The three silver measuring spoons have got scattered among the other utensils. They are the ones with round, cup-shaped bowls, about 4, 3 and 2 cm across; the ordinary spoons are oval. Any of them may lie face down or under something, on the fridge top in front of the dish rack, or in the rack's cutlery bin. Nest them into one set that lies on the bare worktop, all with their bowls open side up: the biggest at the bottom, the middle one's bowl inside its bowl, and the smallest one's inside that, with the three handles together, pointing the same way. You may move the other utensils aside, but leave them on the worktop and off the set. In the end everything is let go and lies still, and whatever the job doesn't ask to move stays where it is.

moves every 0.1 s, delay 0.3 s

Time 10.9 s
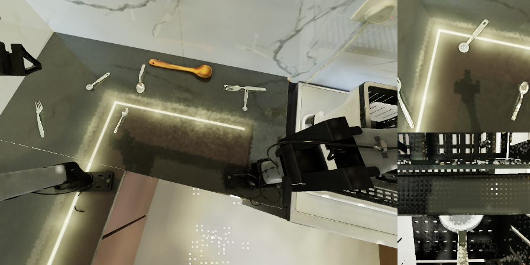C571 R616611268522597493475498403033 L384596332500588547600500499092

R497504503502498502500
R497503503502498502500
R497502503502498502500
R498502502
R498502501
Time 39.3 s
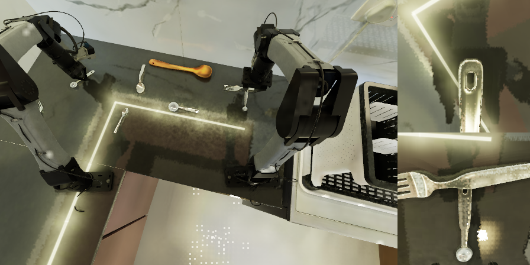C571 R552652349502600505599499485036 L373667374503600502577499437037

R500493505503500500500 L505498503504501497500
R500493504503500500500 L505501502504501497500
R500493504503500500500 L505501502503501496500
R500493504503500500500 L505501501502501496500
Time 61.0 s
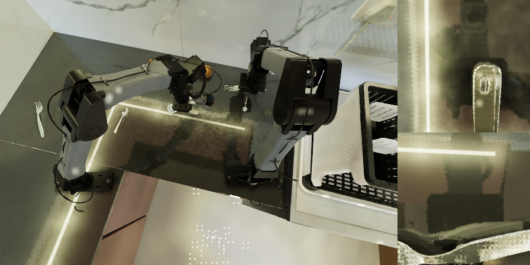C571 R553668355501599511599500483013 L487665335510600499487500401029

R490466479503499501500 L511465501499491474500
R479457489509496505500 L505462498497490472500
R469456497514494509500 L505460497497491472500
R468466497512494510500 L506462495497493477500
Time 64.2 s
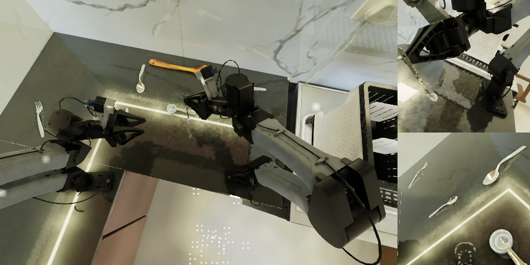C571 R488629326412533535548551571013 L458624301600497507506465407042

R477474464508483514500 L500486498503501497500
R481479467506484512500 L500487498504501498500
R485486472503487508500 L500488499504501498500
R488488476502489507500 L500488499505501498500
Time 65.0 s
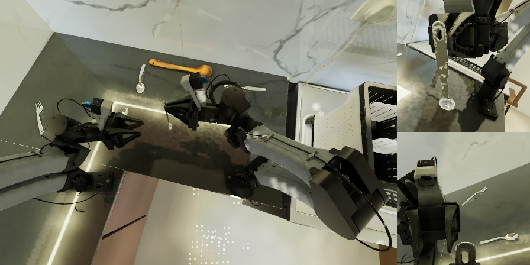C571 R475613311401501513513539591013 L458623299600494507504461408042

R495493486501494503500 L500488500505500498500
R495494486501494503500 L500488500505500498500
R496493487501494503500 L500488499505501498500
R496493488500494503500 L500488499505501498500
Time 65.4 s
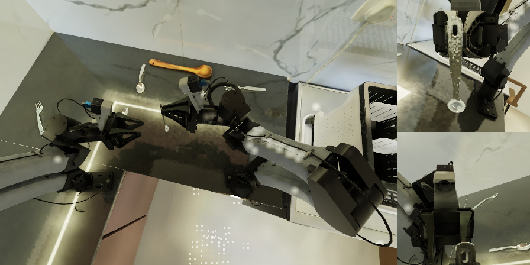C571 R473611308400496508506536593013 L458623299600494507504461408042

R497495490499496502500 L501489500505501498500
R498497491499497501500 L501490501504500498500
R498497493 L501490501504500498500
R498496494 L501490501504500498500
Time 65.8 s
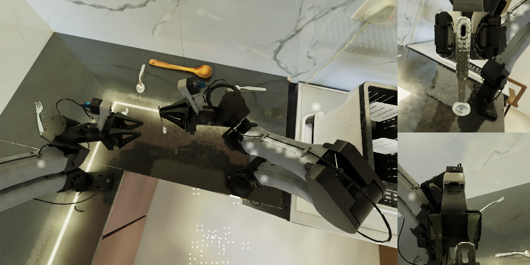C571 R473610306400493505502534594013 L458622299600494507504461408042

R498495494 L500490500504501498500
R499495494 L500490500504501498500
R499495495 L500491501504500499500
R499495495 L500492501503500499500
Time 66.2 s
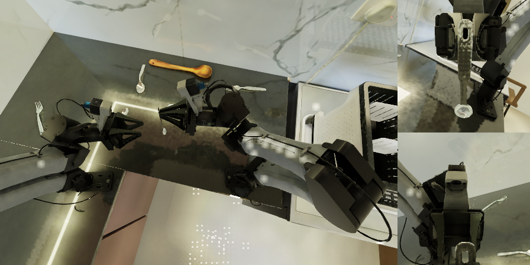C571 R472610305400493504501535594013 L458622299600494506503462408042

R499495495 L500492502504500498500
R499495495 L501492502504500498500
R499495495 L501494502
R499495495 L500494501
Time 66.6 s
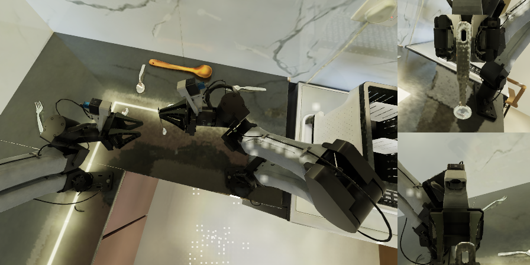C571 R472610305400493504501535594013 L458622298600493506503462407042

R499495495 L500494501
R499495495 L501494501
R499495495 L501494501
R499495496 L500494501
R500495497 L500494501
R500496498 L500494501
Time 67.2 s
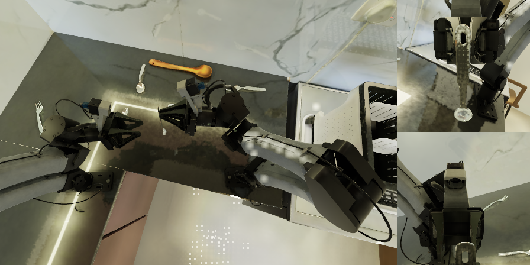C571 R472610305400493503501535594013 L458621299600492506503463407042

R500496498 L500494501
R500497498 L500494501
R500496499 L501494501
R500497499 L501494501
R500497499 L500494501
R500497499 L500494501
R500497499 L500494501
R500497499 L501494501
R500497499 L501494501
R500497499 L500494501
R500498499 L500494501
L500494501
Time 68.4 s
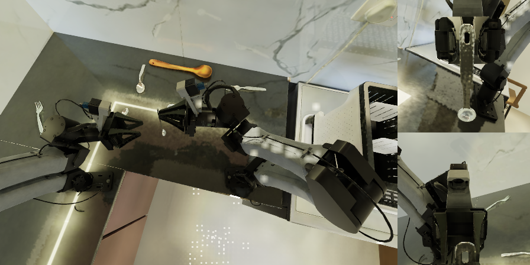C571 R472609304400492503500535594013 L458621299600492506503463407042

L501494501
L501494501
L506493502
L511492503502501500500
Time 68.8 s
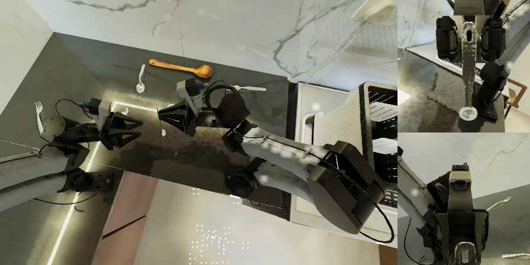C571 R472609303400492502499535594013 L458621299600492506503463407042

L518490507
L523485511504499500500
L525485512505497500500
L523485512506496500500
L519486512506496499500
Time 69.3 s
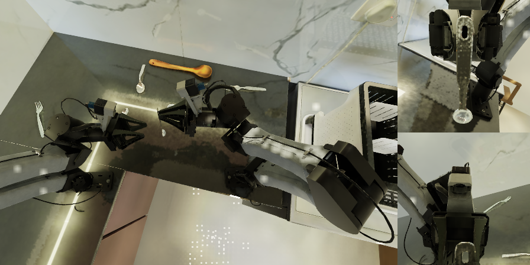C571 R472609303400492502499535594013 L461622297600494502500461408042

L516487512506496499500
L514489511505497499500
L512489510505497498500
L512489509505497498500
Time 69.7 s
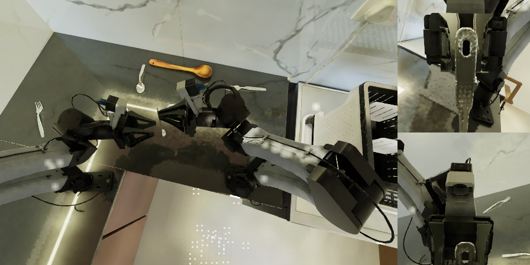C571 R472609303400492502499535594013 L468620298600496502500461408042

L509488507505497498500
L509486507506498498500
L510487507505498498500
L509488507505498498500
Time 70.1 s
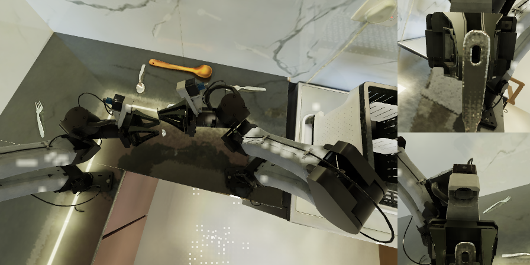C571 R472609303400492502499535594013 L471621299600497503501460408042

L506490507504498498500
L504489507505498498500
L504488506505498498500
L504488506505499498500
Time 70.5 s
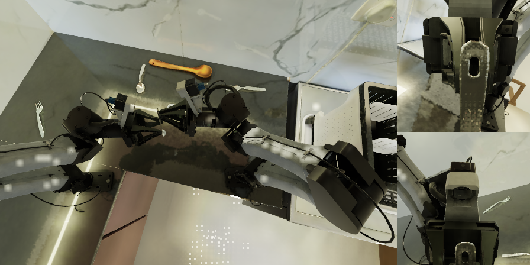C571 R472609303400492502499535594013 L473620299600497503502461408042

L503488505505499498500
L503488505505499498500
L503489505505499498500
L503489505505499498500
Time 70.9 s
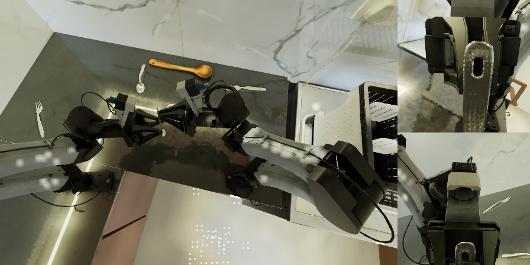C571 R472609303400492502499535594013 L473620300600497504502461408042

L503489505505499498500
L503489505505499498500
L503489505505499498500
L502492504503499498500
L501495503
L501498502
L500497502
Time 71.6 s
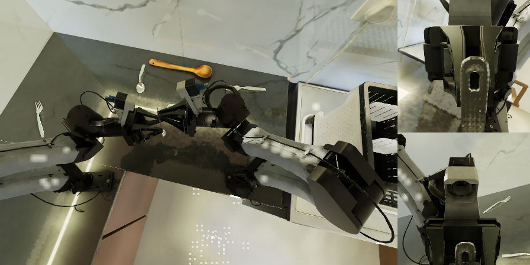C571 R472609303400492502499535594013 L474618300600496504502464407042

L500497501
L500497501
L500496501
L500497501
L500496501
L500497501
L500497501
L500497501
L500495502
L501493502
L501494502501499499495
L500495501501500500495
L499497501501500500494
L499496500501500499494
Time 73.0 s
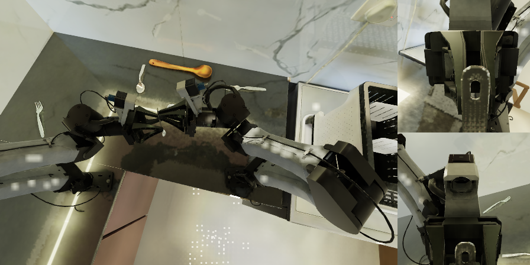C571 R472609303400492502499535594013 L474618301600495504502464407041

L500495499501500499494
L500496499501500499494
L499495499501500499494
L499496500501500499494
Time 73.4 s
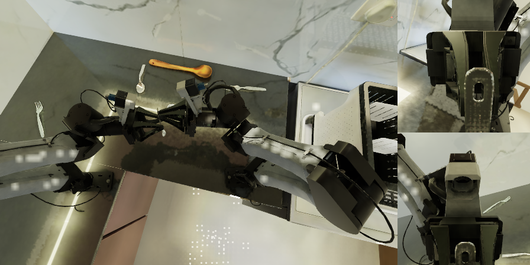C571 R472609303400492502499535594013 L474618301600496504503464407032

L499496500501500499494
L499496499501500499494
L499496499501500499494
L499496499501500499494
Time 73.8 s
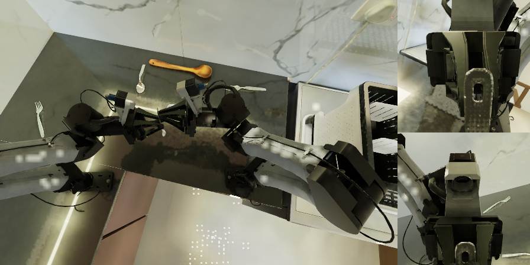C571 R472609303400492502499535594013 L474618301600496504503464407023

L499496500501500499494
L499496500501500499495
L500497499501500499495
L500497499501500499495
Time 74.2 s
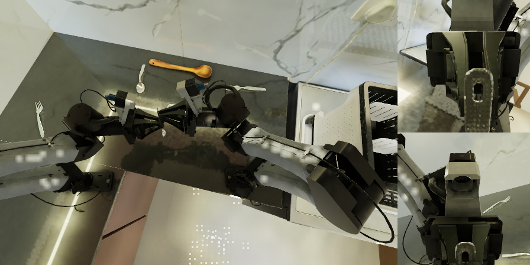C571 R472609303400492502499535594013 L474618301600496504503464407014

L500497500501500499495
L499497500501500499507
L499497500
L499497500
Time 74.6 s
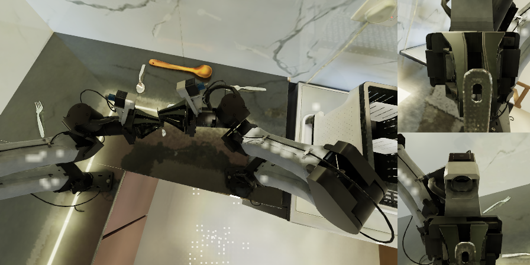C571 R472609303400492502499535594013 L474618301600496504502464407011

L500497499
L500497499
L500497499
L499497500
L499497500
L500497500
L500497499
L500497499
L500497499
L500497500
L499497500
R500500500500500500521 L499497500
R500500501500500500521 L500497499
R500500500500500500511 L500497499
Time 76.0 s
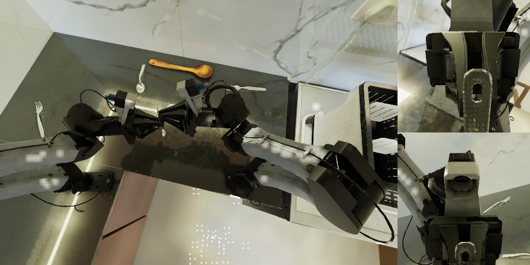C571 R472609303400492502499535594013 L474618301600496504502464407011

L500497499
L499497500
L499497500
R512502504499501499500 L496500504501500502500
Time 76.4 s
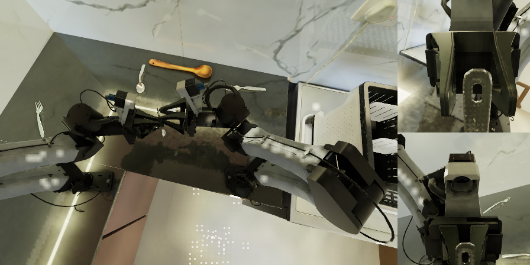C571 R472609304400492502499535594033 L474617301600496504502464407011

R525505507498503498500 L492502508501500505500
R528509514495508496500 L502506517503500509500
R524518519490511493500 L515506521505503512500
R516522515490510493500 L517504517506504510500
R515523519490512493500 L520509517507504512500
R516522523490516492500 L524514517507505515500
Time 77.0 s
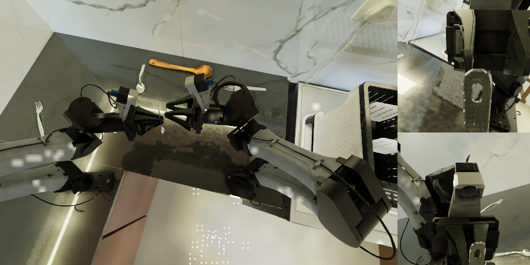C571 R478607307400494507505537593033 L475620306600505507508462408011

R514519522492515493500 L520511514507504511500
R517514525494517493500 L520511514509505512500
R520513528493519491500 L522516515508505516500
R524511532493521490500 L523520517509506519500
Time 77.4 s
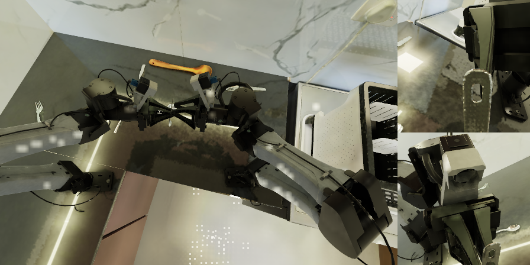C571 R482613311402504517517547586033 L481625313598521504511465407011

R525504532496521490500 L521519516512508519500
R527500530497521490500 L516519512512509520500
R529498529497521489500 L512521511512510520500
R532496529498522489500 L505521511511509521500
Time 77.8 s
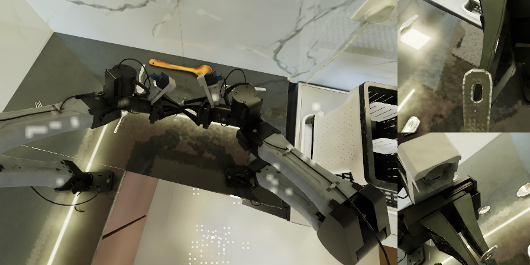C571 R488621317407520532538556574033 L487631318591541501515470406011

R534497528498522488500 L500521513510509521500
R536500525496522487500 L496518513510509521500
R537503524495522487500 L495514514511509520500
R538502523495521487500 L495512512510510520500
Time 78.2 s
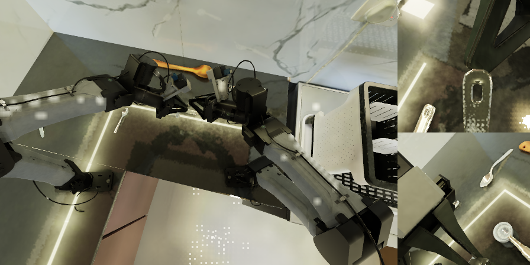C571 R496622323418535546557558558033 L490637322578562497513479403011

R539502521494521486500 L494512512509510521500
R540503520493521486500 L495511511508510521500
R541504519492521485500 L495511510508510521500
R543504517492521485500 L495510509507510521500
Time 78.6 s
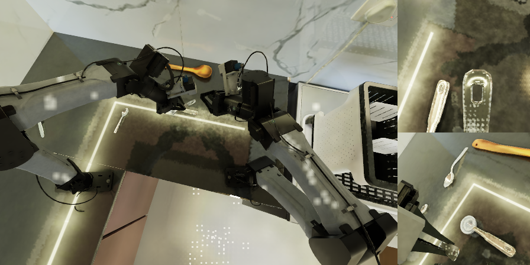C571 R506623327434551556575554539033 L487641325560580495508488401011

R543503516492520485500 L495509508507510522500
R543502514492520486500 L495508508507510521500
R540502512492518487500 L495507508506509519500
R533502510494515489500 L495507507505507515500
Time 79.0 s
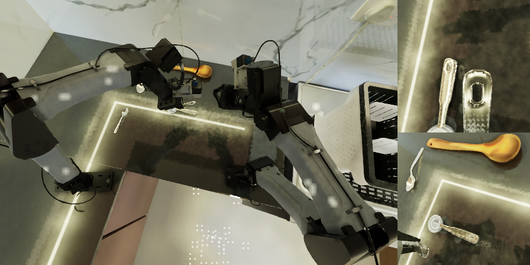C571 R517624330454566559587545517033 L485643327538592494500494400011

R528501508495513491500 L495508506504505513500
R525502506495512492500 L495508504503504512500
R524502506496511493500 L496508503502503511500
R521502505496510494500 L497507502501503509500
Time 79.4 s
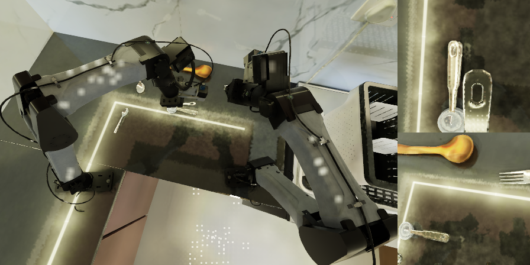C571 R527624332471576558594535500033 L484643329520598497491499400011

R517502504497507495500 L497506501500502506500
R514502504498506496500 L498509500500501505500
R514503504498506496500 L498512499499501504500
R514503504497506495500 L498515498499501505500
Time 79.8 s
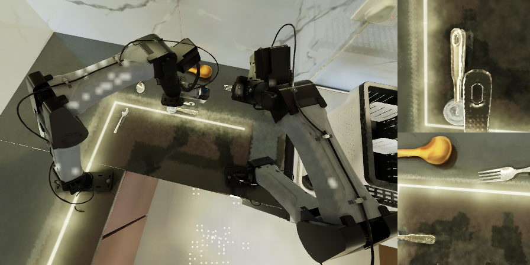C571 R532624332480580557595530491033 L482644330511599500488501401011

R515503504497507495500 L498516497499501505500
R513502504498506496500 L498514496498501504500
R511503503499505497500 L498513496498500503500
R509503503499504498500 L498512496497500503500
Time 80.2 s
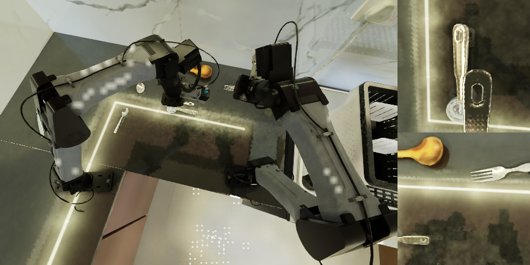C571 R534624333484582555595527488033 L482645331508600501487502401011

R508503503499504498500 L498512496497500503500
R508503503499504498500 L498512496497500503500
R508503503499503498500 L498511496497500503500
R508503503499503498500 L498511496497500503500
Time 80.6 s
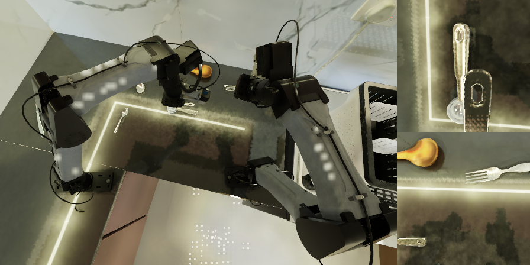C571 R535624333486582555596526487033 L482645331507600502486503401011

R507503503499503498500 L498509496498500502500
R507503502499503498500 L498506497
R507503502499503498500 L498506496
R507503502499503498500 L498506496
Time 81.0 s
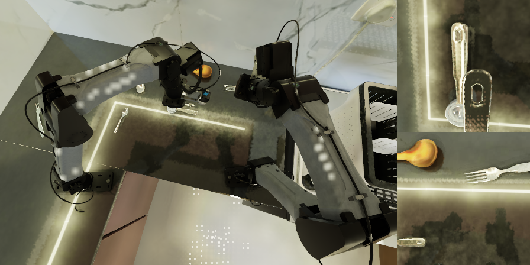C571 R535624333486582555596526486033 L482647331506600501486502401011

R507503502499503498500 L498506496
R507503502499503498500 L498506496
R506503502499502499500 L498506496
R504502502 L498505497
R502501501 L498504498
L499502499
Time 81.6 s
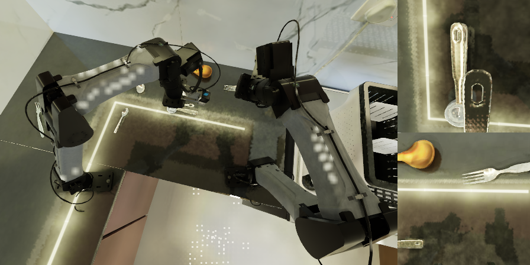C571 R536624333487582555596525485033 L482647330506600501486501401011

L499502499
hold
hold
hold
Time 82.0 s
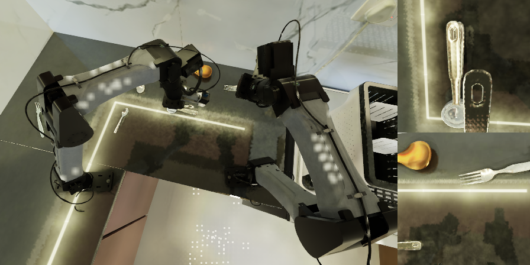C571 R537624333488583555595525483033 L482648330505600500486501401011

L503507503
L507512507
L511521510
L513523512
L512513511
L509508510
L509506509502499497500
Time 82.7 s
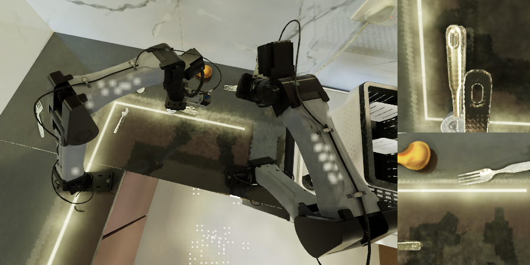C571 R537624333488583555595525483033 L483654331503600499486499401011

L507505508
L504507505
L502509504
L502508503
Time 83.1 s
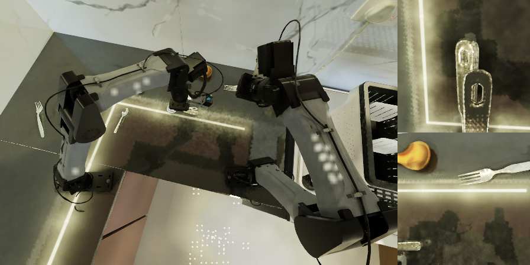C571 R537624333488583555595525483033 L485658333504600499486500401011

L499510501
L498512500
L498512500
L498512500
